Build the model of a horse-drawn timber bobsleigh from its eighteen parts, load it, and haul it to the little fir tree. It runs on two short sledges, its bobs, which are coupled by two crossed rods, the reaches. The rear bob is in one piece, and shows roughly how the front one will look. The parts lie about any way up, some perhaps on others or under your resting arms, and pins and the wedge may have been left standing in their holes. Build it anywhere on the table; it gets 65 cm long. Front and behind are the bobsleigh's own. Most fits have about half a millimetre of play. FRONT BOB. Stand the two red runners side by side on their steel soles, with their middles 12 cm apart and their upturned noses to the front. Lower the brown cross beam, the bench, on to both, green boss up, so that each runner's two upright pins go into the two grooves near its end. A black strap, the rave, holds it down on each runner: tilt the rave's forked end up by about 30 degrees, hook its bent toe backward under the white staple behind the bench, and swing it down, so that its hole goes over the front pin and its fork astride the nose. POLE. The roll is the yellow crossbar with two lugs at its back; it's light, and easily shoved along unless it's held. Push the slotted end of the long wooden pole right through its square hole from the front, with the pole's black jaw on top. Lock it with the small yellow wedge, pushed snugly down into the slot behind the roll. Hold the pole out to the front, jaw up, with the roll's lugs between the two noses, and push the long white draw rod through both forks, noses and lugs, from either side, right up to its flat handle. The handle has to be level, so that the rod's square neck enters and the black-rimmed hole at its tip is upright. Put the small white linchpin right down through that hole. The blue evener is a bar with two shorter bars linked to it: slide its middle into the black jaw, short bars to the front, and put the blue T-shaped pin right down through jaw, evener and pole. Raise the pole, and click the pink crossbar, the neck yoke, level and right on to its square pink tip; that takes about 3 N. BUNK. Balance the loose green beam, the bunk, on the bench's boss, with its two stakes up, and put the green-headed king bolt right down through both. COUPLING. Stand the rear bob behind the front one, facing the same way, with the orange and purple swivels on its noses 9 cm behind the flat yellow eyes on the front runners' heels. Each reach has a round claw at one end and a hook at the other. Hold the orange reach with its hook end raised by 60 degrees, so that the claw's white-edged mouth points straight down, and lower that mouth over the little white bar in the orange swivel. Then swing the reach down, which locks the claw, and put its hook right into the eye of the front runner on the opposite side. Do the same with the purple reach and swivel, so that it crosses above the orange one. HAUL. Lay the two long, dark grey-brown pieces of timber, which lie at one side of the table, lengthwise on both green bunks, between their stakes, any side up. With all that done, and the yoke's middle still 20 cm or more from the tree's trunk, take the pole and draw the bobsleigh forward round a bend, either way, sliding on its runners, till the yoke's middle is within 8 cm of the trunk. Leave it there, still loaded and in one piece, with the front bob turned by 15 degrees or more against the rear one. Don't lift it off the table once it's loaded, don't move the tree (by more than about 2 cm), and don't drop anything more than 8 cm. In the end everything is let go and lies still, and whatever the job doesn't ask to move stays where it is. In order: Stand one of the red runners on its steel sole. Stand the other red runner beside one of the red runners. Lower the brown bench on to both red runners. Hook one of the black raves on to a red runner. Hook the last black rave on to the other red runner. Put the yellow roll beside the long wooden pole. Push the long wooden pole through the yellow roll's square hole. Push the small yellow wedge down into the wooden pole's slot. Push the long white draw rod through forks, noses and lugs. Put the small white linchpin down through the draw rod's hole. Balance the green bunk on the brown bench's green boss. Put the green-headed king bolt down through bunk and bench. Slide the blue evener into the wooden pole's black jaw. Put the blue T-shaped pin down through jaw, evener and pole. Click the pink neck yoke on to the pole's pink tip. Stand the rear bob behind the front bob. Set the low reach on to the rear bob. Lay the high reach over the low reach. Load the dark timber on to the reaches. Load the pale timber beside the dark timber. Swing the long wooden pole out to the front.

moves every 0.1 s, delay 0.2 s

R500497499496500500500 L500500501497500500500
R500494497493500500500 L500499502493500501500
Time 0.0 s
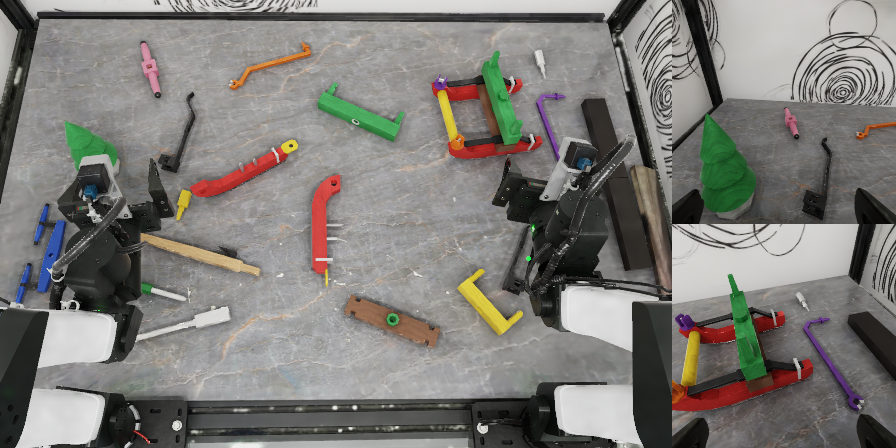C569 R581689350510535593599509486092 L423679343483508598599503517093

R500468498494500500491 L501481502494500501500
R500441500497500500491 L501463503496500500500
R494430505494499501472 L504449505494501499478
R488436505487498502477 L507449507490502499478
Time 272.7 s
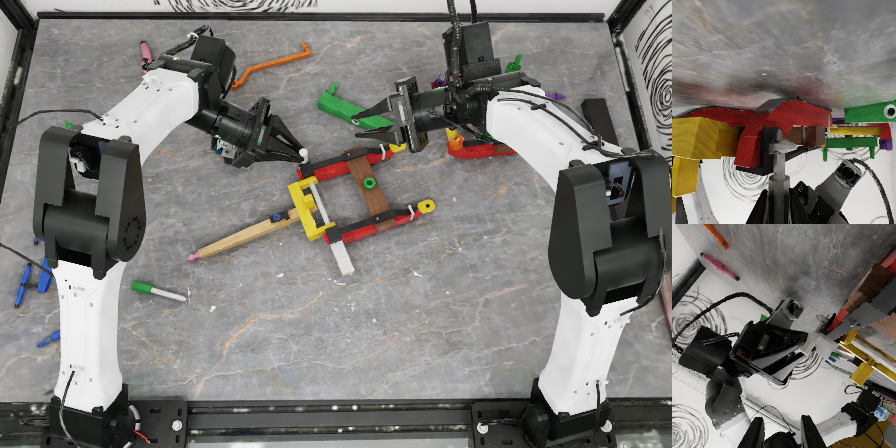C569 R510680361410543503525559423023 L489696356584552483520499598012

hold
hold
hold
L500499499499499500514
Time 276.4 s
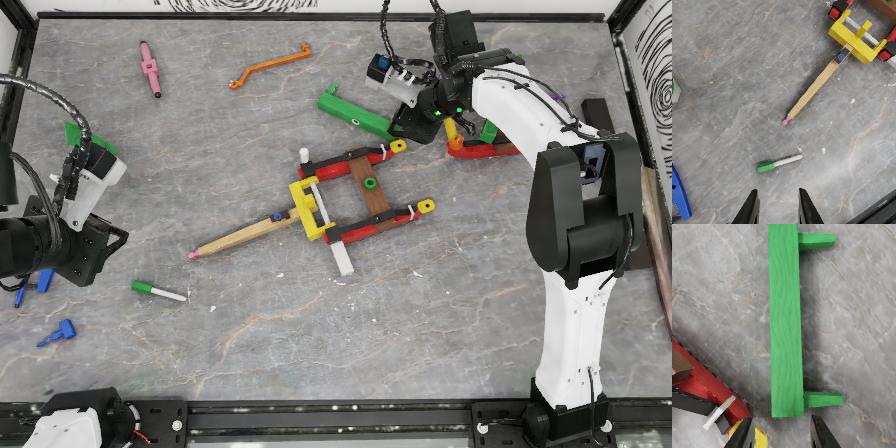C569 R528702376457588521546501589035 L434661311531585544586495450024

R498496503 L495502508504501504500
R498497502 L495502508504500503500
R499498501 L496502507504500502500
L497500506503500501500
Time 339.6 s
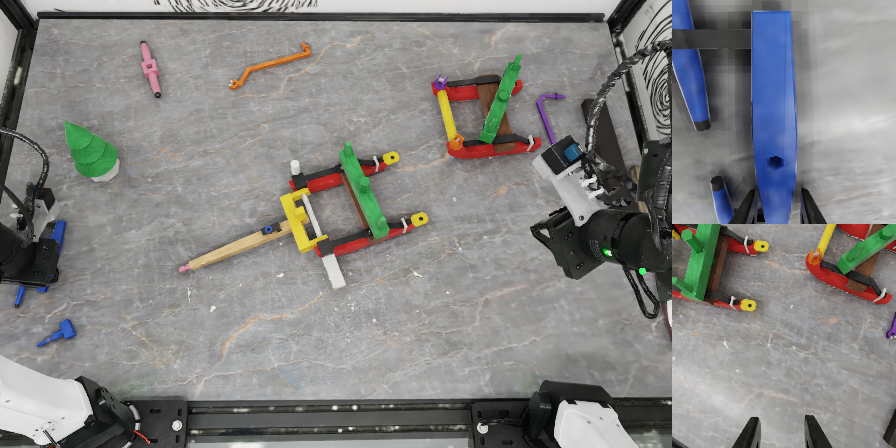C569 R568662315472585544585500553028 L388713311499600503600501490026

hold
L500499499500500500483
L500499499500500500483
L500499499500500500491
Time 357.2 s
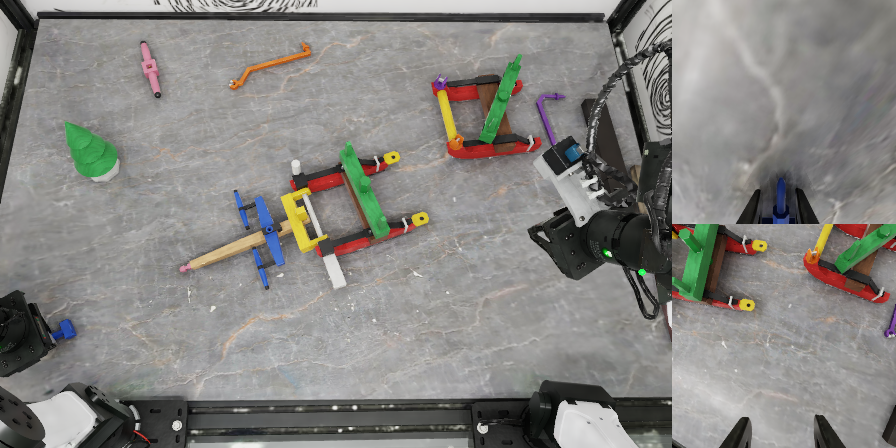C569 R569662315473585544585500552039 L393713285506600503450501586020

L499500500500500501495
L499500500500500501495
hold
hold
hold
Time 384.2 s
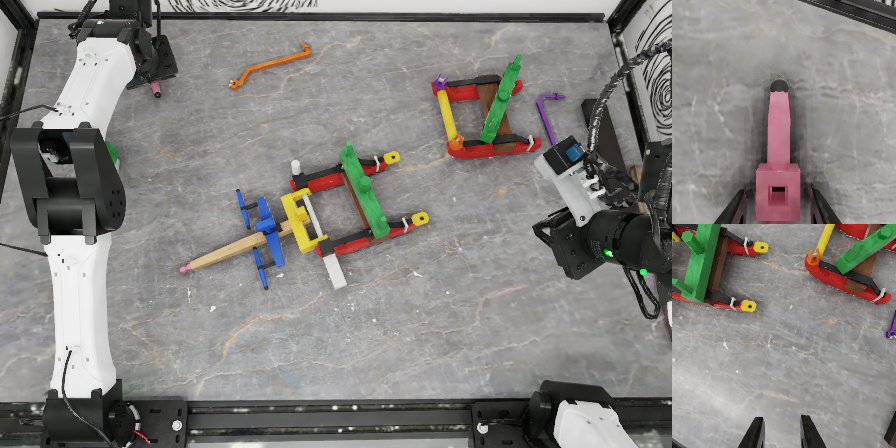C569 R569662315472585545585501552023 L417711408483587547594500533039

L499500504
L499500502501500500495
L500500501500500500495
hold
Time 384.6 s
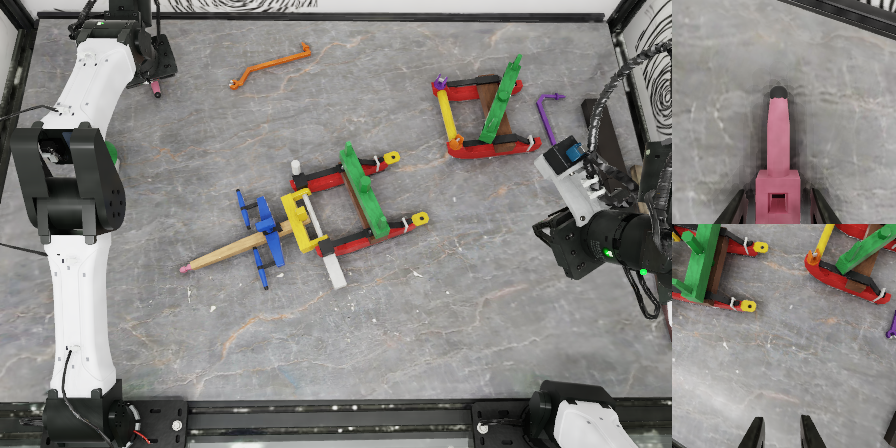C569 R569662315472585545585501552023 L417712409483586548594500533038

hold
hold
hold
L500500499500500500481
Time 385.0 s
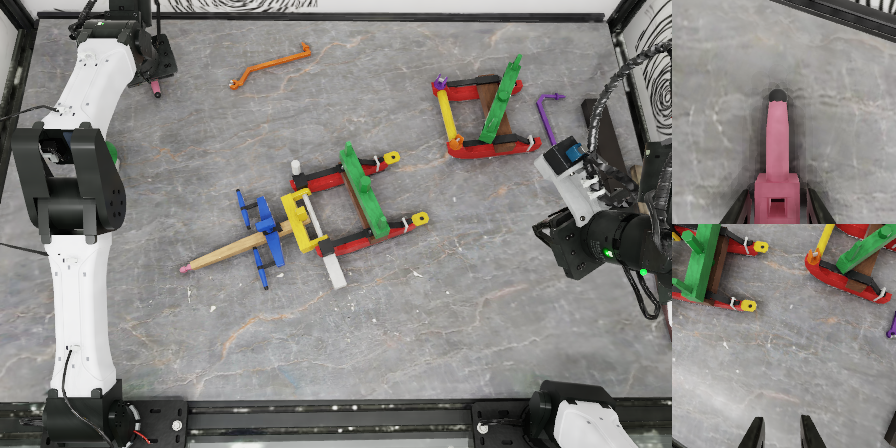C569 R569662314472585544585501552023 L417712410483586548594500533034

L500500499500500500481
L500500499500500500491
L500500499500500500492
L500500499500500500492
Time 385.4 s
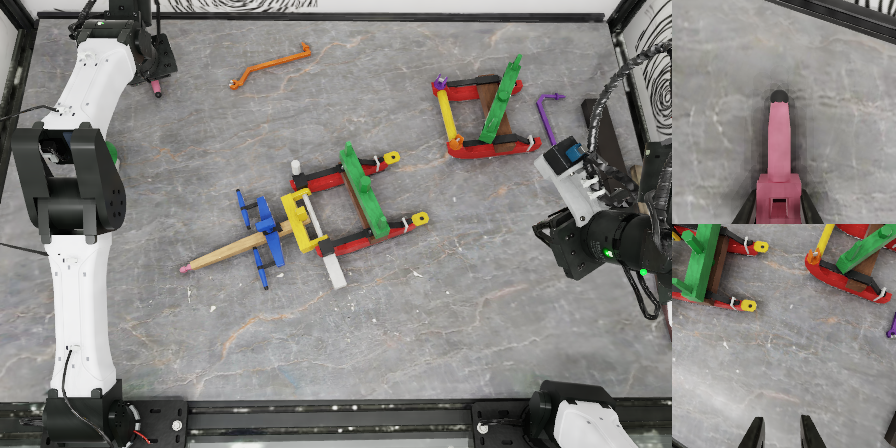C569 R569662314472585544585501552023 L417712410483586548594500533024

L500500499500500500492
hold
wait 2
L500500498
L500501497
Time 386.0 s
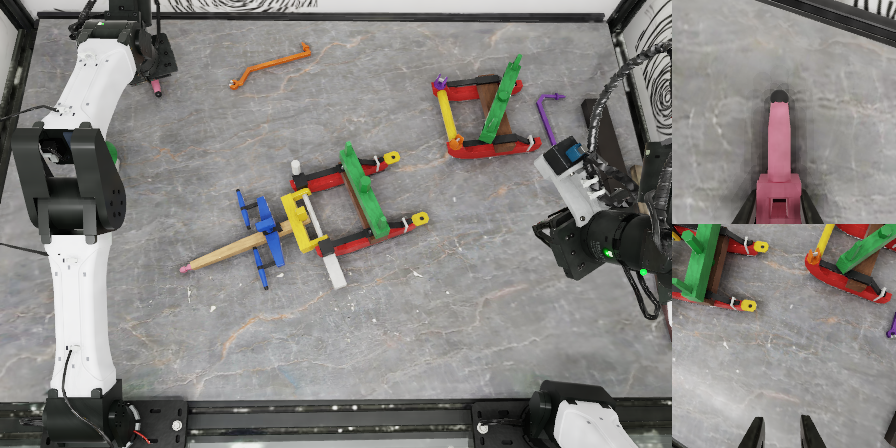C569 R569662314472585544585501552023 L417712410483585549594500533024

L500501497
L500500497
L500501497
L500501497
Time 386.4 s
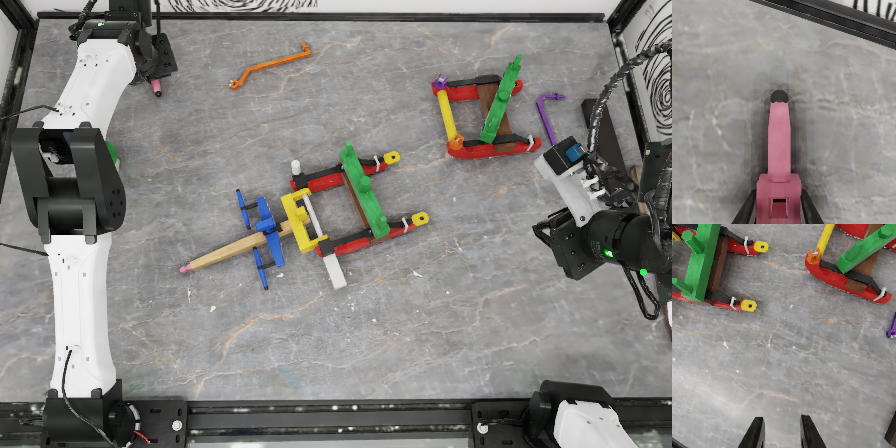C569 R569662314472585544585501552023 L417712410483585549594500533024

L500500497
L500501497
L500501497
L500501497
L500500497
L500501498
L500501498
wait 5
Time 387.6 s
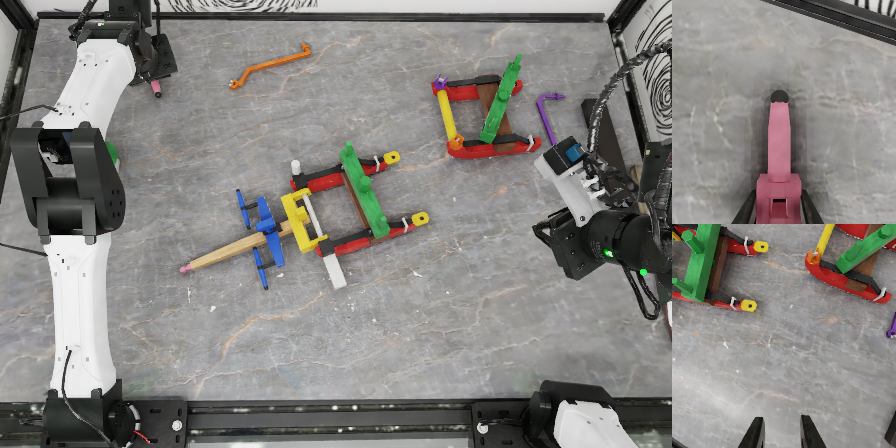C569 R569662314472585544585501552023 L417712410483586549594500533024

R493493505499495499500 L500493499
R485486511498489498500 L501487498
R468474527498480497505 L501481499
R455463541501473496505 L502476501500500499490
R440470547501468495511 L502472499501500498490
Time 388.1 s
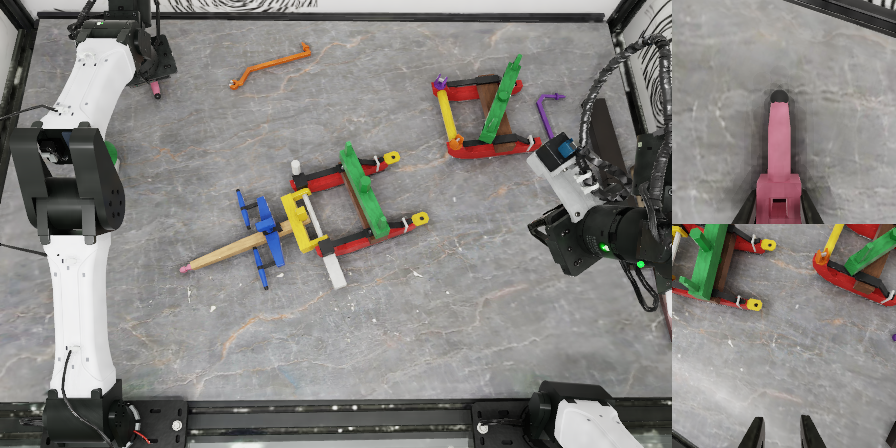C569 R566661316470587540582502557023 L417712408483587547594501533024

R431481544501466495509 L502469499502500496490
R424495535500466495506 L503474486499499494490
R421505529500467495500 L504468477498499492490
R420512520501469495500 L505461458496498489490
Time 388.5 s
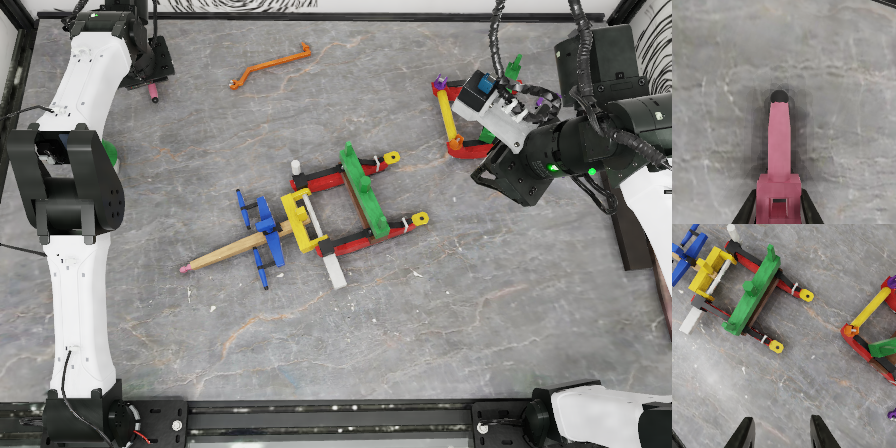C569 R545654332462589526558501582035 L417710404485591539595502532024

R419516514501470496500 L506459445494496486490
R419522505502471496500 L504453441495495485490
R419526500502472496500 L501449445498493485490
R422532492502473497500 L498446453502492487490
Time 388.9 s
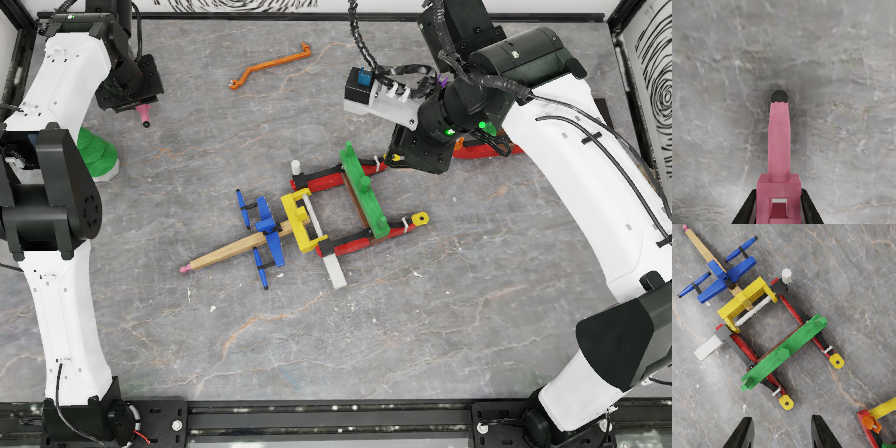C569 R518660339460591511527501596036 L417704385493597525594498534024

R423534488502474497500 L496446457505492488490
R427539482502475498500 L494444461508491489490
R428542479503476499500 L493442461509491490490
R437545474503478499500 L492442463511491491490
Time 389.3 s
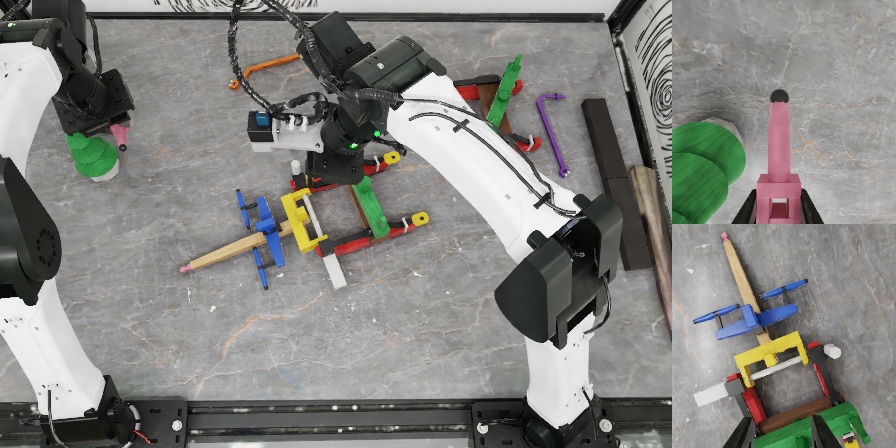C569 R491672336462593498498501600036 L415690365504598520590488541024

R442544475503480500500 L493444464512491491490
R451541478503484501500 L495446462513491491490
R456538481503487501500 L496448460514491492490
R470532487503491501500 L498445453517490493490
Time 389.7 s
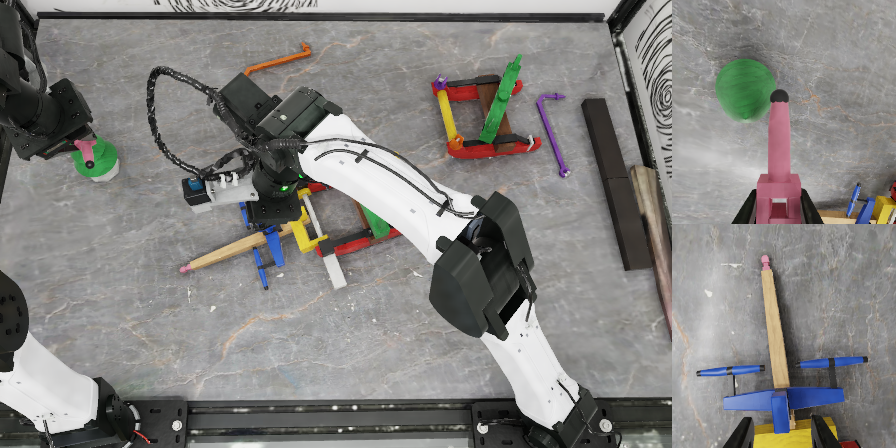C569 R471689326467594489475503597036 L411673349509596527585478548024

R479526493503495501500 L499442447519489493490
R488514499502497502500 L503442442522489494490
R494508502 L506444441524489495490
R497506502 L517454441527490495490
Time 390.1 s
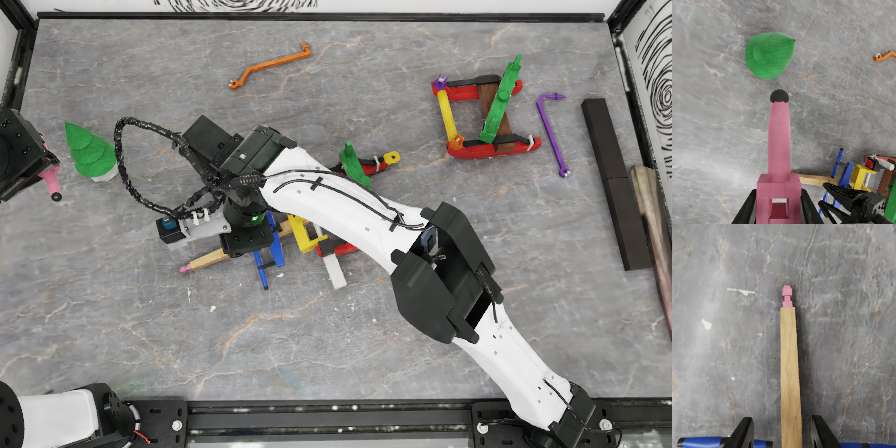C569 R462700320469594487466502594036 L409656329510590542577466554024

R499506500 L524460442529491494490
R499506500 L534473456533495492490
R499505500 L539481470536499491490
R499505500 L542506507530512482490
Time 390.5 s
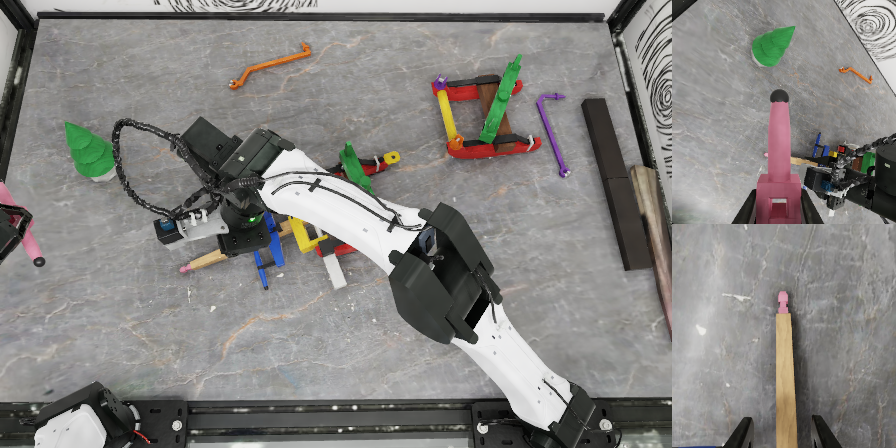C569 R461700321468594488466501594036 L414643305505576564569451553024

R499502500 L540520539524522475490
L536527553516527474490
R499496500 L535522551515526478490
R498496500 L524507538516519487490
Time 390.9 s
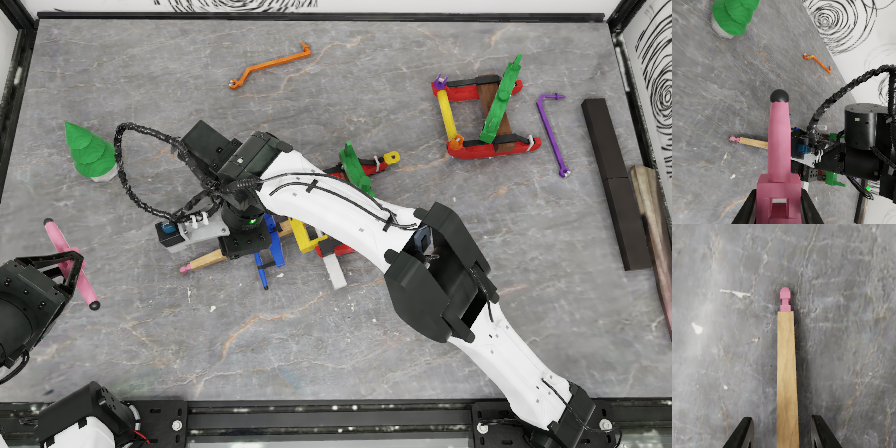C569 R462702321469594487465502594036 L427655299524562575558429540024

R499496500 L513500528517511493490
R499496501 L505487521517506498490
R499497500 L502482518515504500490
R499497500 L500478516514504501490
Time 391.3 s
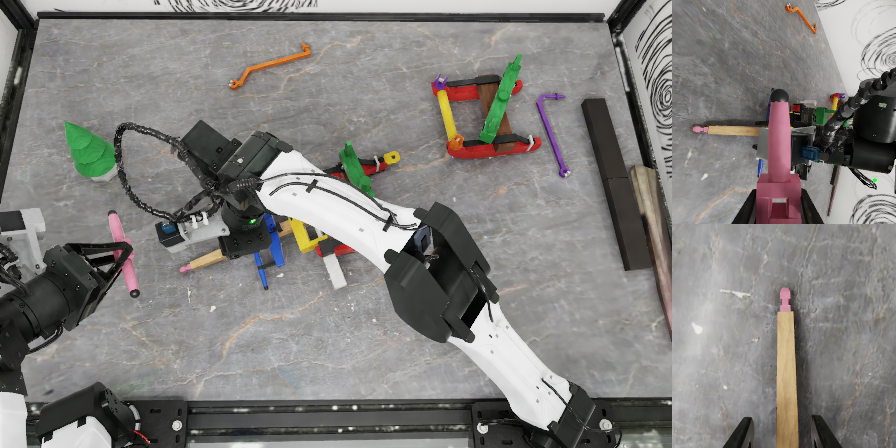C569 R462702321469594487465501594036 L435667306546555570551419531024

R499497500 L500479514512503501490
R499497500 L501481513511503501490
R499497500 L501482512511503501490
R499497500 L500483511510502501490
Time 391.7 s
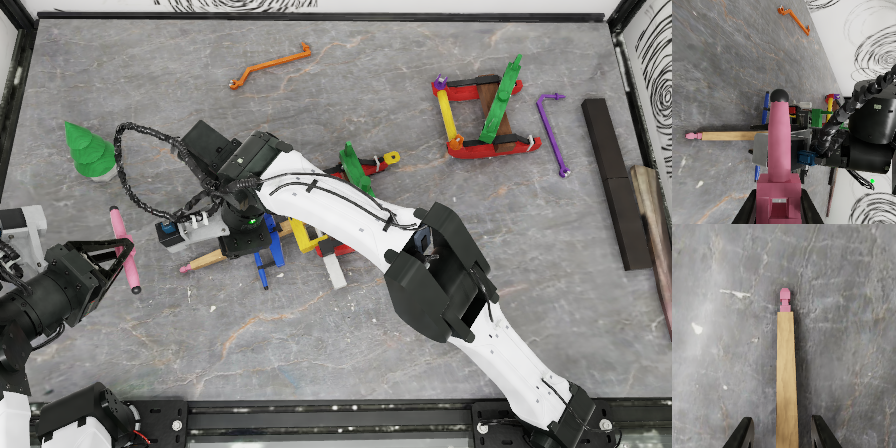C569 R462702321469594487465501594036 L435667307547552571550418527024

R500498500 L499486509508502501490
R500498500 L499489507506501502490
L499492505504501502490
L499494504503500501490
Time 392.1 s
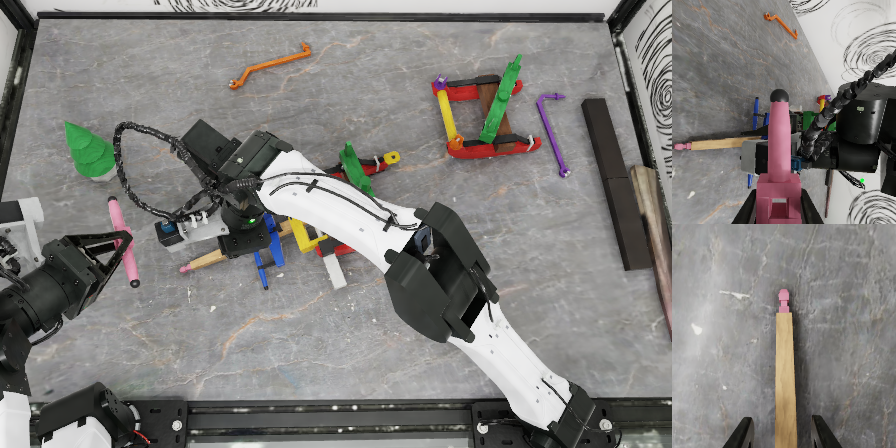C569 R461702321468594487465501594036 L435664309548548574551416521024

L498496502
L499497501
hold
hold
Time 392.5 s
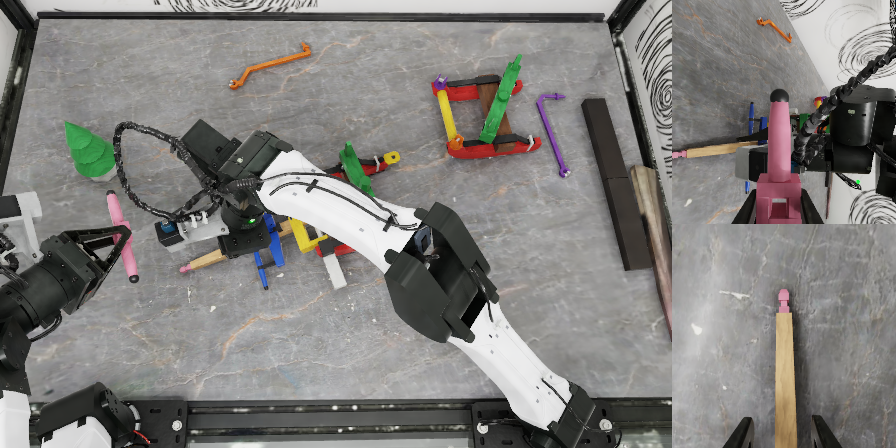C569 R461702321468594487465501594036 L435663310548546575551416518024

hold
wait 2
R495507500500501501500
R491515500
R490522498
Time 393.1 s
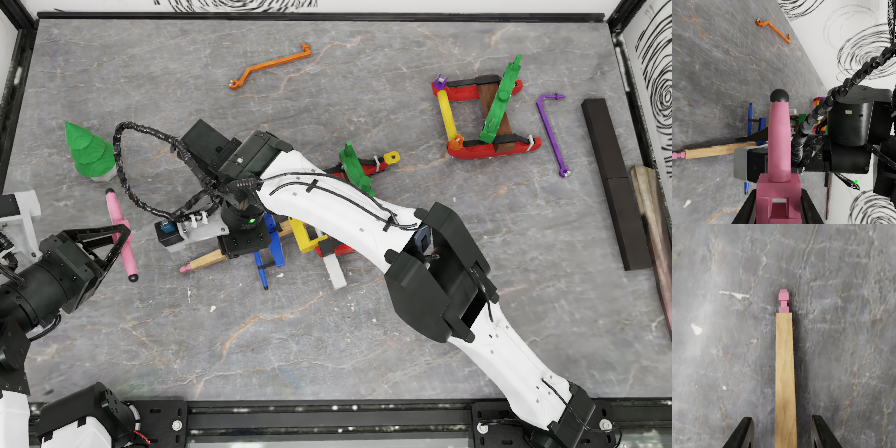C569 R461702321468594487465501594036 L435662311548546575551416518024

R491530496
R493535493498501498500
R495538492497501497500
R498534493497501496500
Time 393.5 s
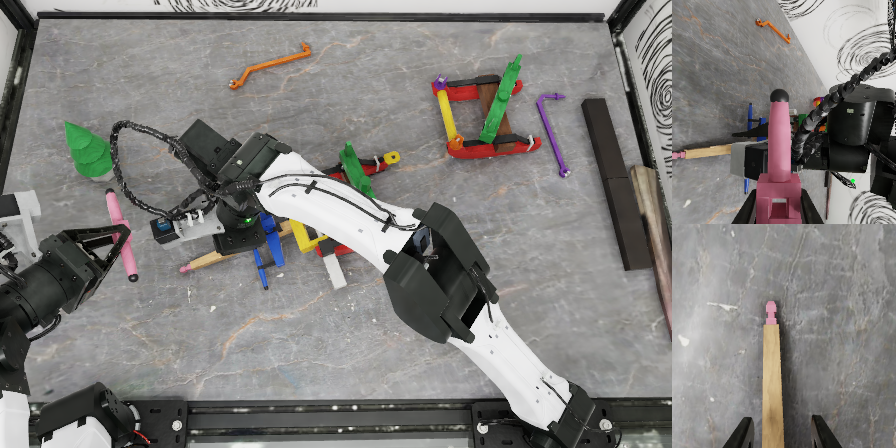C569 R458703322464593490465497594036 L435662311548546575551416518024

R500528495497501496500
R501522496498501496492
R502520496498501496492
R502520496498501496495
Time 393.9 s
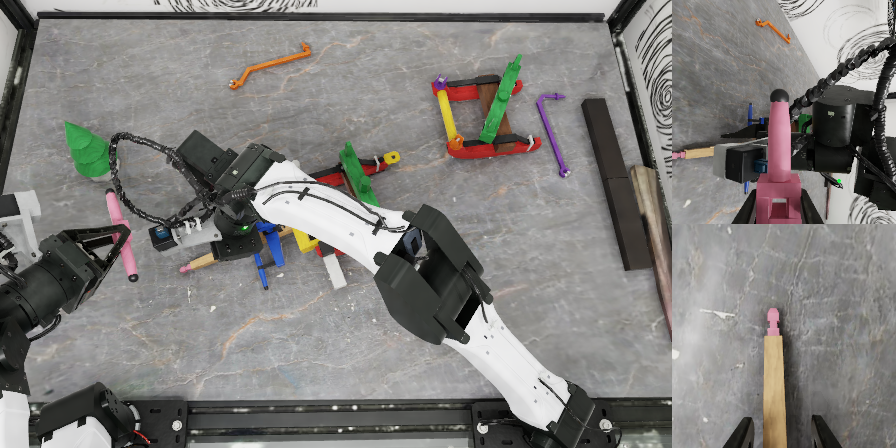C569 R457706321465593489465498594035 L435662311548546575551416518024

R502520496498501496500
R502518497498501497500
R502512498
R502505500500500499495
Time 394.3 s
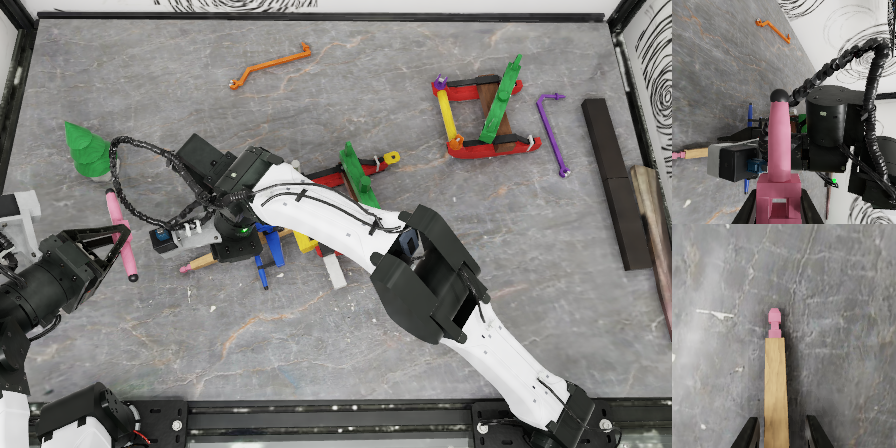C569 R457709320466593488465499594029 L435662311548546575551416518024

R501501501500500499495
hold
hold
hold
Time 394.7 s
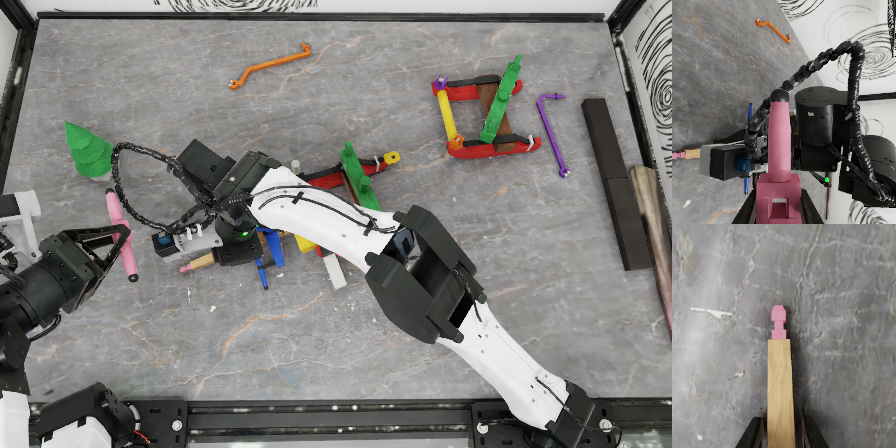C569 R457712320467594487466501594025 L435662311548546575551416518024

R501498501
R500498501501500500483
R500498501501500500483
R500498501501500500493
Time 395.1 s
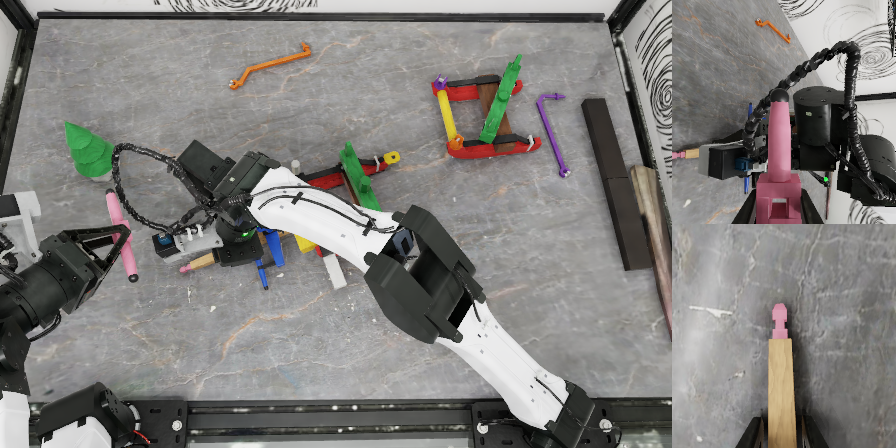C569 R458712320468594487466501594020 L435662310548546575551416518024

R500498501501500500494
R500498501500500500494
R500498501500500500494
R500498501
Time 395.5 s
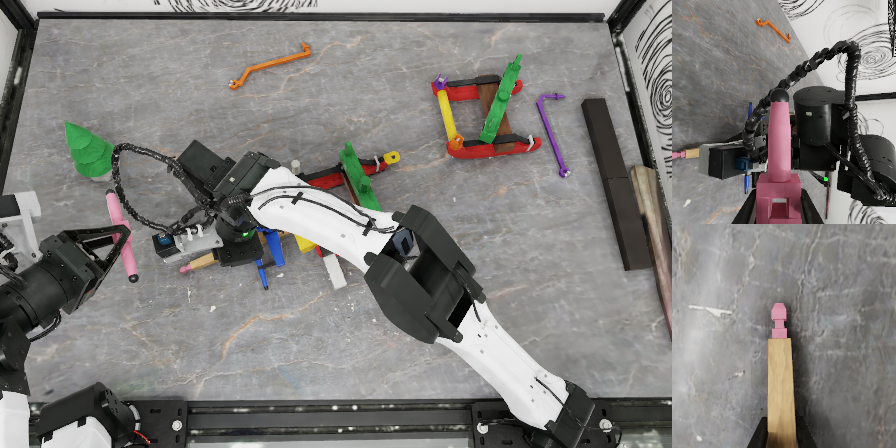C569 R458712320468594487466501594015 L435662310548546575551416518024

hold
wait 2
R497491501498500507490
R493483501496500513490
R493474499494499518490
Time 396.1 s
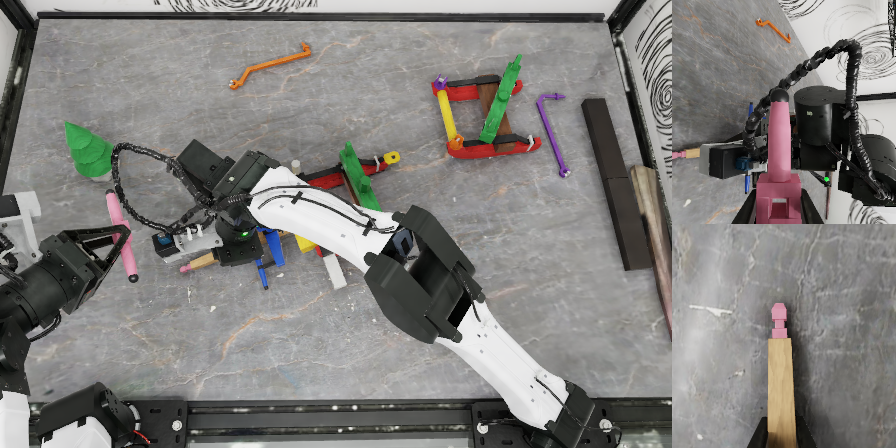C569 R458712320468594487466501594014 L435662310548546575551416518024

R493465498492499523490
R495458499491499525490
R496456499490499526490
R497457499490498527490
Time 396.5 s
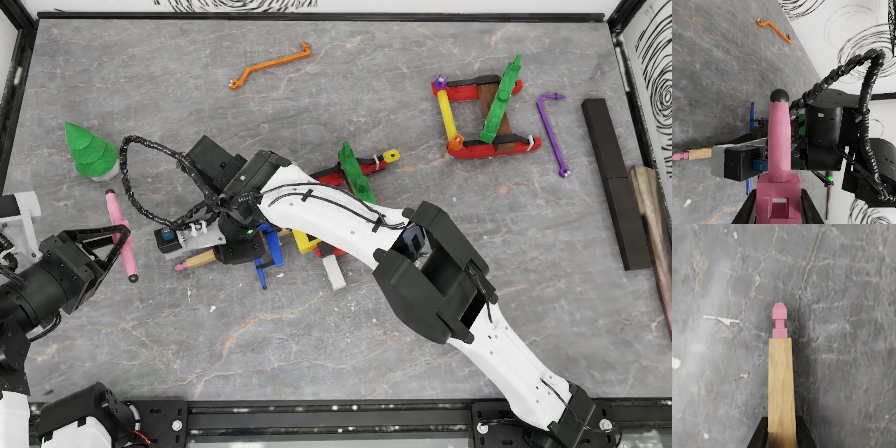C569 R457708319458589484466500594014 L435662310548546575551416518024

R499457499490498527490
R501456501490498527490
R503457501491498527490
R506458502491499526490
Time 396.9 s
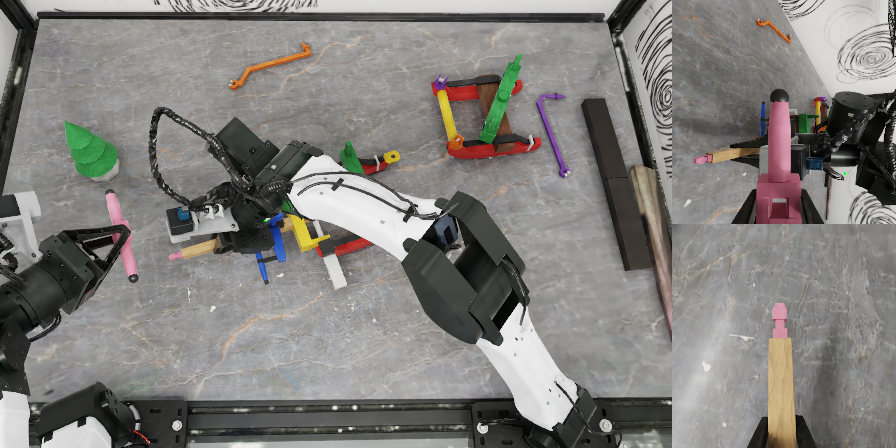C569 R457699319440577477465501594014 L435662310548546575551416518024

R509459502491499526490
R511464503492499523490
R513468502492499520490
R509472500494498516490
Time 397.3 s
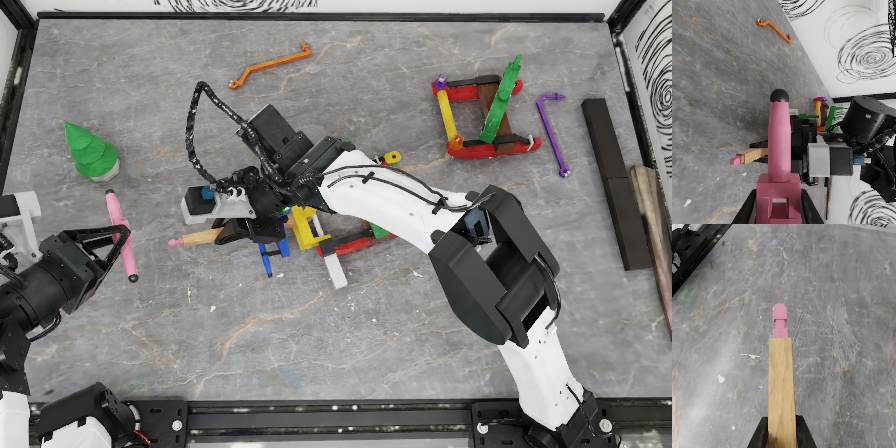C569 R459691321426562473466501594014 L435662310548546575551416518024

R505475497495497513490
R501478495496496511490
R500479494497496511490
R500480493497496511490
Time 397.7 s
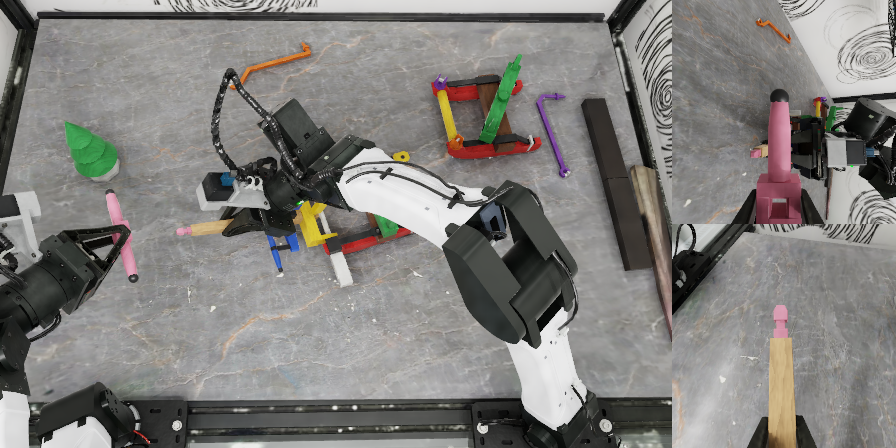C569 R462689323421556473469502595014 L435662310548546575551416518024

R500480493497496511490
R500481493497496510490
R499483493497495508490
R498488493498495506490
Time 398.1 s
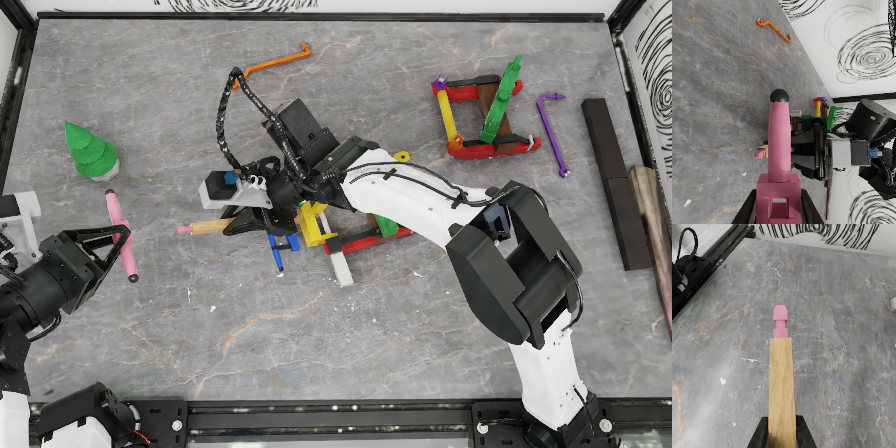C569 R462687323420553473469501595014 L435662310548546575551416518024

R497491493499496505490
R496493493499496504490
R496494494500496504490
R496495495501497503490
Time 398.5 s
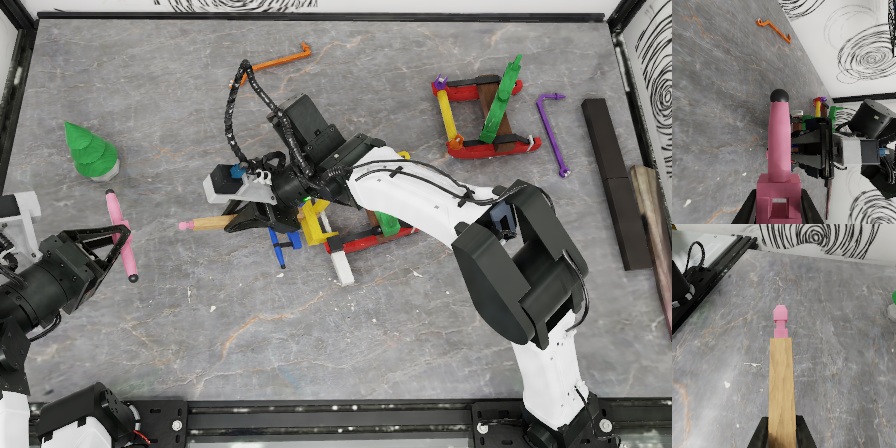C569 R463685323418550471468503595014 L435662310548546575551416518024

R497496496501498502490
R497496497
R497497498
R497497499
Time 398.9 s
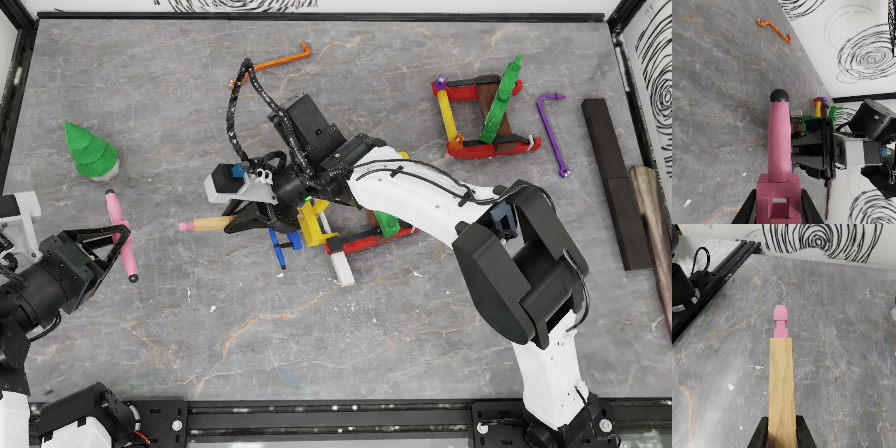C569 R463685322418548470467504594014 L435662310548546575551416518024

R497498499
R497498499
R497498499
R498498500
R499498501
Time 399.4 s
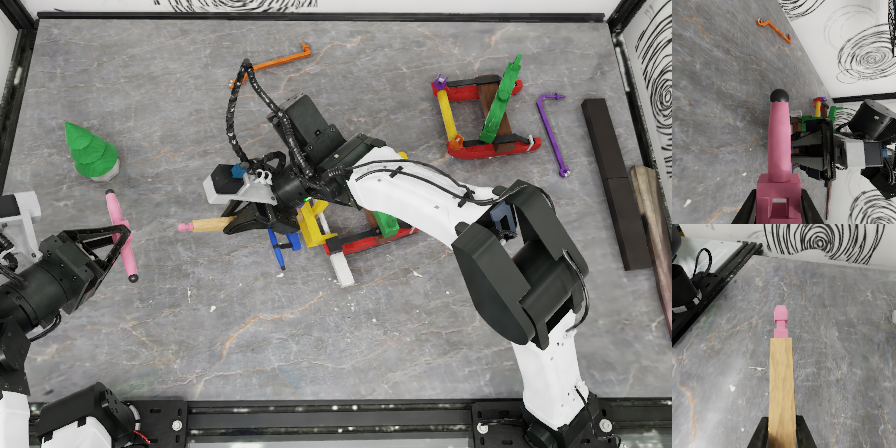C569 R463685322418548469467504594014 L435662310548546575551416518024

R500498502
R500498503
R500499502
R500499502 L503502502
R500499502 L505503504500501499490
R500499502 L507506505
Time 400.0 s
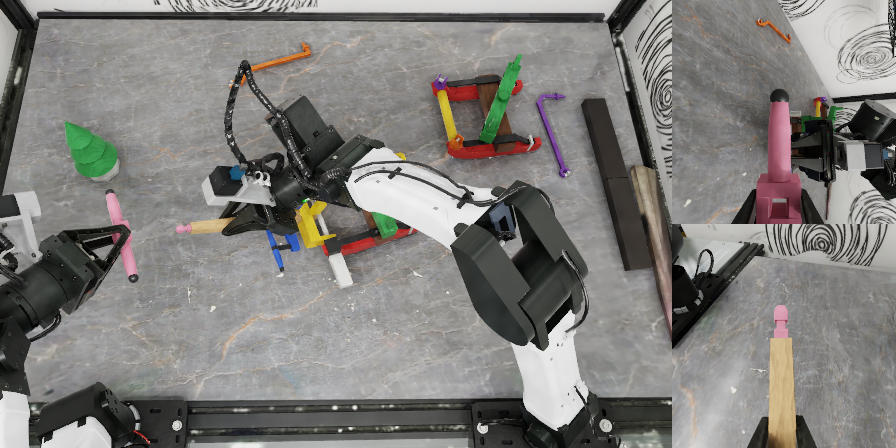C569 R462684321418548469466503594014 L435662310548546575551416518024

R500499502 L507508506500500498490
R500499502 L507510507500500498490
R500499502 L506508508500500498490
R500499502 L506507509
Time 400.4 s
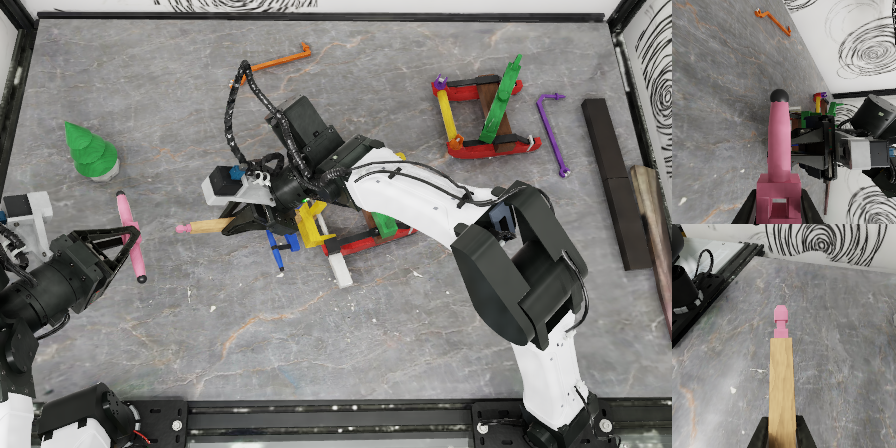C569 R462684321418548469466503594014 L438664311550546573550416519024

L506507509501500498490
L506508509
L505508509501500498490
L506508509
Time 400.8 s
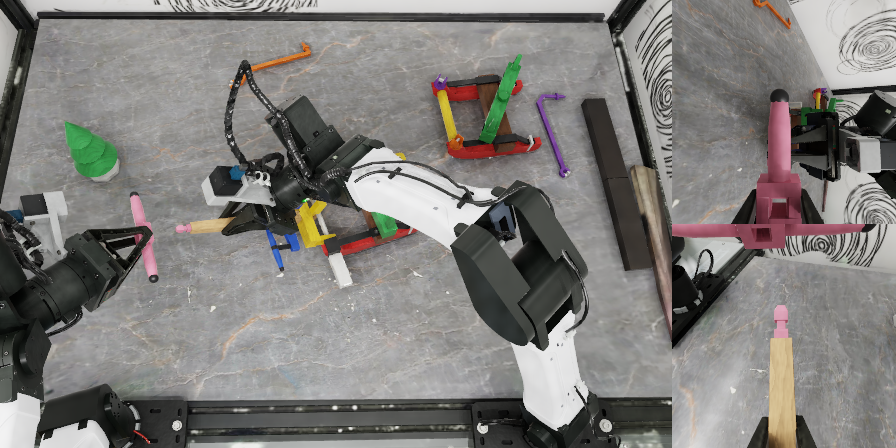C569 R462684321418547469466503594014 L441667312553546572549415519024

L506508510501500498490
L507508509501501498490
L506508509500501498490
L505506507
